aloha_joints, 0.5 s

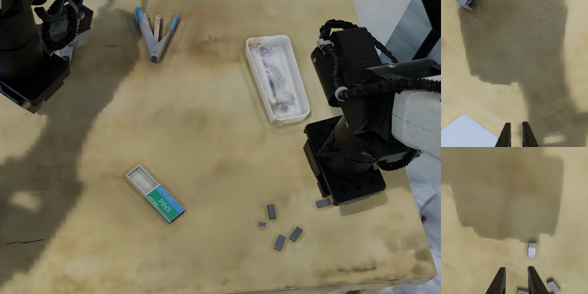R joints 12 100 66 -49 5 88, 327 -255 45, 13 -6 -99, -96 -24 -11, 21. L joints -23 137 125 -76 0 15, 437 123 61, 4 -2 -100, -62 -79 0, 11. Camera -2 8 703, 49 -16 -85, -8 -99 14
[-0.402, 2.396, 2.190, -1.324, 0.007, 0.264, 0.12, 0.216, 1.754, 1.152, -0.858, 0.090, 1.536, 0.22]

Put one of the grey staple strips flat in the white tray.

[-0.402, 2.396, 2.190, -1.324, 0.007, 0.264, 0.11, 0.233, 1.764, 1.150, -0.871, 0.132, 1.559, 0.22]
